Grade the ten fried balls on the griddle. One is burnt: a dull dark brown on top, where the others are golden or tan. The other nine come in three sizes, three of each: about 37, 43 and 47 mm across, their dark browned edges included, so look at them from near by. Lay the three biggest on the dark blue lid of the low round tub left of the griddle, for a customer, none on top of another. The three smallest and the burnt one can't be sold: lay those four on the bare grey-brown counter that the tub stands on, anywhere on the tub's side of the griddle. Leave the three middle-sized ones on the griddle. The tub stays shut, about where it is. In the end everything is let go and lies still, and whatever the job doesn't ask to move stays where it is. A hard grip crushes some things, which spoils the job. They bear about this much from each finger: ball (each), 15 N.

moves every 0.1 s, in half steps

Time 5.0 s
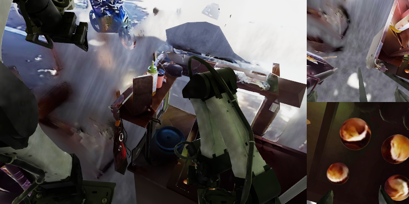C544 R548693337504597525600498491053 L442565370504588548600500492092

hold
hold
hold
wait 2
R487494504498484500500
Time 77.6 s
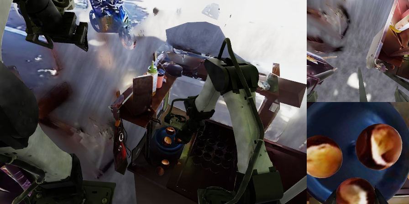C544 R533690386471594516546499589041 L442565370504588548600500492092

hold
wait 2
R500502500500500500518
R502500500500500500518
R502500498500500500509
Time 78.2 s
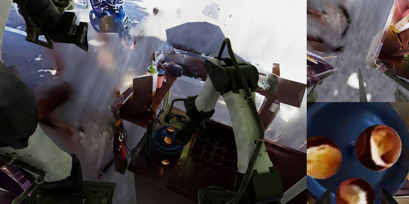C544 R533690386471594516546499589058 L442565370504588548600500492092

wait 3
R500488502
R499474506
R501446504
R503414506
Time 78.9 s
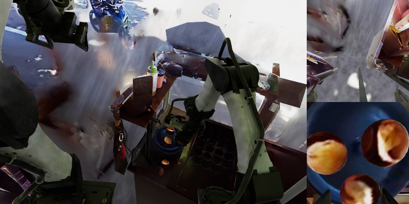C544 R534690384472595513546502589058 L442565370504588548600500492092

R529384498508500501500
R555376477510500501500
R585394446
R603416432
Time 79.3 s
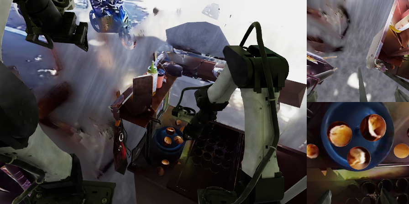C544 R542672379471594516547500588058 L442565370504588548600500492092

R595436433
R580446442504496501500
R556458457504494501500
R543466465504494501500
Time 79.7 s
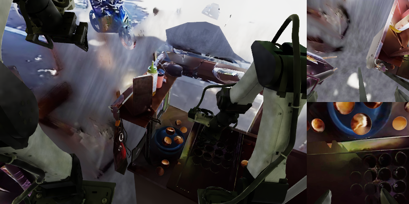C544 R555665371471595516547500588058 L442565370504588548600500492092

R523476479504494501500
R512480485
R503484490
R503484490
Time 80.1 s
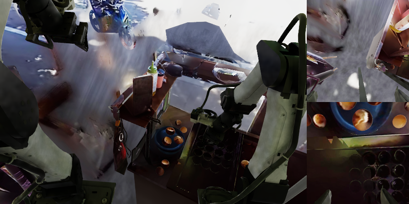C544 R557665370471594516545499589058 L442565370504588548600500492092

R503486490
R503486490
R505488495
R502494496
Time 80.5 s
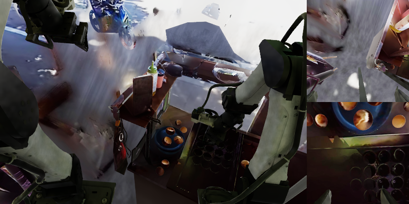C544 R557663369471594517545498589058 L442565370504588548600500492092

hold
hold
hold
hold
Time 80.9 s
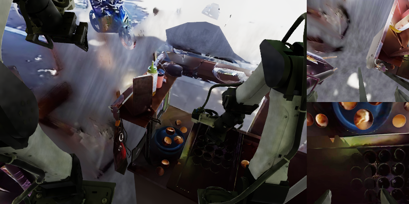C544 R557663369471594516545499589058 L442565370504588548600500492092

hold
hold
hold
hold
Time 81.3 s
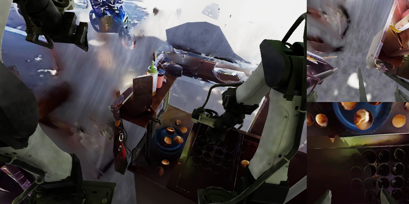C544 R557663369471594516545499589058 L442565370504588548600500492092

hold
hold
hold
hold
